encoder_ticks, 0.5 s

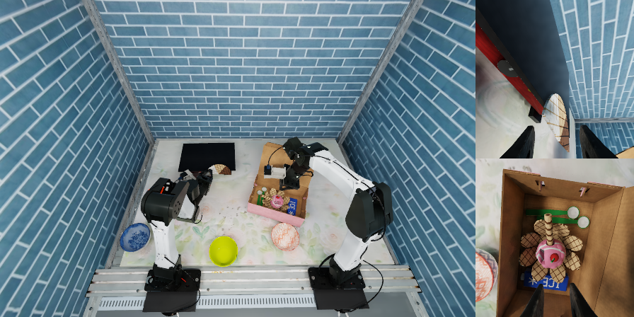R joints 23 102 89 -68 -14 -58, 324 -128 153, 4 28 -96, 99 -15 0, 27. L joints -10 115 30 74 7 -76, 437 200 85, 93 -31 -19, 11 -26 96, 47. Camera -135 77 889, 64 -2 -77, -1 -100 1
2305,3213,3065,1275,1890,1392,27,1933,3358,2389,2891,2133,1185,47

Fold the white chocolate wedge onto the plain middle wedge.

2305,3213,3065,1275,1890,1392,27,1927,3380,2457,2843,2119,1182,46
